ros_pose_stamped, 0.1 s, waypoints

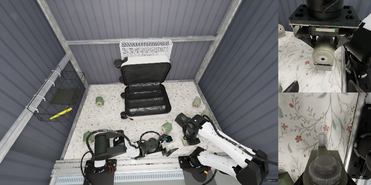R 111 -276 108, 2 -24 -97, -99 -12 1, 49. L 90 -167 117, 20 -96 -17, -98 -21 4, 70. Camera -124 49 873, 65 -1 -76, -4 -100 -2
right_pose: {position: {x: 0.1106, y: -0.2764, z: 0.1078}, orientation: {x: 0.744, y: -0.656, z: 0.088, w: 0.087}}
right_gripper: {position: 0.0485}
left_pose: {position: {x: 0.0900, y: -0.1666, z: 0.1166}, orientation: {x: 0.602, y: -0.472, z: 0.493, w: 0.415}}
left_gripper: {position: 0.0701}

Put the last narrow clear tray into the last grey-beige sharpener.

right_pose: {position: {x: 0.1110, y: -0.2770, z: 0.1072}, orientation: {x: 0.744, y: -0.656, z: 0.088, w: 0.086}}
right_gripper: {position: 0.0376}
left_pose: {position: {x: 0.0923, y: -0.1631, z: 0.1040}, orientation: {x: 0.614, y: -0.478, z: 0.481, w: 0.404}}
left_gripper: {position: 0.0709}
